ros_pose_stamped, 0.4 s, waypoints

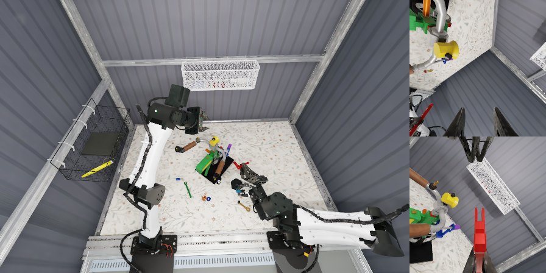R 212 -79 310, 95 29 11, 11 -63 77, 8. L 369 56 388, 38 -66 -65, 80 -12 59, 33. Camera -118 74 898, 64 -1 -77, -3 -100 -1
right_pose: {position: {x: 0.2118, y: -0.0793, z: 0.3095}, orientation: {x: 0.553, y: 0.374, z: 0.712, w: 0.216}}
right_gripper: {position: 0.0075}
left_pose: {position: {x: 0.3689, y: 0.0560, z: 0.3882}, orientation: {x: 0.747, y: 0.517, z: -0.033, w: 0.417}}
left_gripper: {position: 0.0333}

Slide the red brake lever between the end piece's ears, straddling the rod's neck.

right_pose: {position: {x: 0.1931, y: -0.0855, z: 0.2710}, orientation: {x: 0.492, y: 0.476, z: 0.644, w: 0.341}}
right_gripper: {position: 0.0000}
left_pose: {position: {x: 0.3690, y: 0.0560, z: 0.3883}, orientation: {x: 0.747, y: 0.517, z: -0.033, w: 0.418}}
left_gripper: {position: 0.0339}
